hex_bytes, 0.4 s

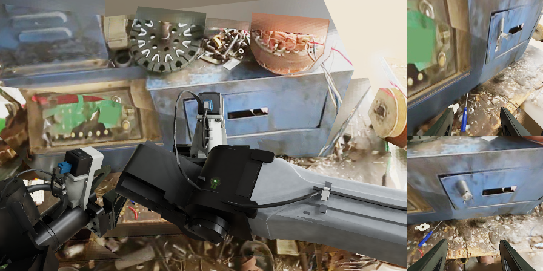R -18 475 298, 7 57 82, 100 -1 -7, 61. L -193 540 288, 55 32 77, 82 -1 -58, 57. Camera 712, -6 82 57, 100 8 0

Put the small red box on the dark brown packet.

done
